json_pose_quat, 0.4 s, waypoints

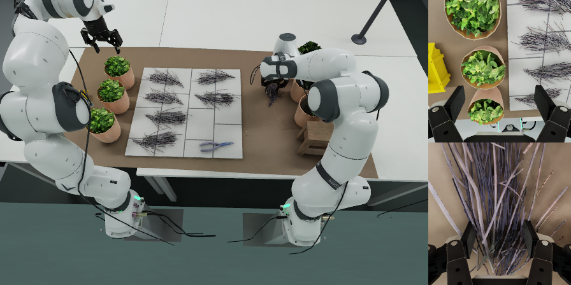R 619 -300 10, 1 -1 -100, -9 -100 1, 58. L 541 461 310, -6 0 -100, -5 -100 1, 87. Camera -239 -29 1036, 45 2 -89, 5 -100 0
{"right": {"position": [0.619, -0.300, 0.010], "rotation": [0.004, 0.999, -0.047, 0.004], "gripper": 0.058}, "left": {"position": [0.541, 0.461, 0.310], "rotation": [0.003, 0.999, -0.023, -0.030], "gripper": 0.087}}

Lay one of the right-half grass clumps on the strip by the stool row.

{"right": {"position": [0.624, -0.301, 0.012], "rotation": [0.001, 0.999, -0.040, 0.001], "gripper": 0.018}}
